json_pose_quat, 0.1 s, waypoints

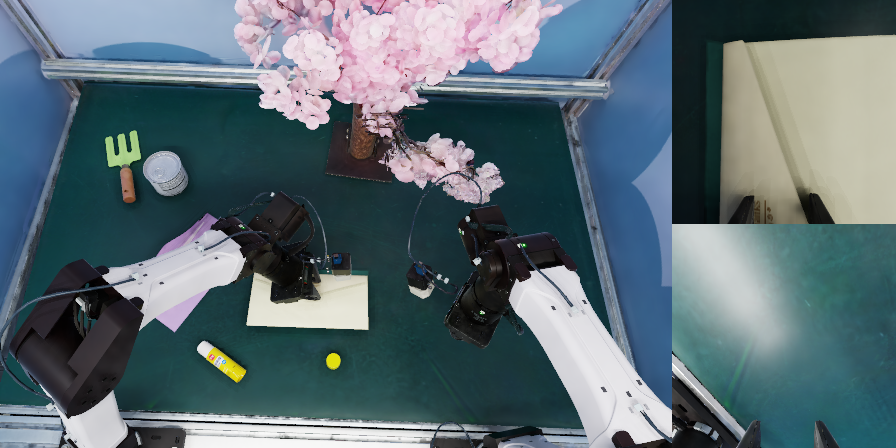R 202 -243 111, -12 6 -99, 84 -52 -13, 31. L 280 2 29, -6 -51 -86, -100 -1 7, 30. Camera 41 -32 843, 42 0 -91, 4 -100 2
{"right": {"position": [0.202, -0.243, 0.111], "rotation": [0.056, -0.871, -0.486, 0.039], "gripper": 0.031}, "left": {"position": [0.280, 0.002, 0.029], "rotation": [0.211, 0.692, -0.671, 0.162], "gripper": 0.030}}

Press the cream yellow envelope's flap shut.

{"right": {"rotation": [0.056, -0.871, -0.486, 0.041], "gripper": 0.030}, "left": {"position": [0.270, 0.002, 0.049], "rotation": [0.225, 0.704, -0.665, 0.106]}}
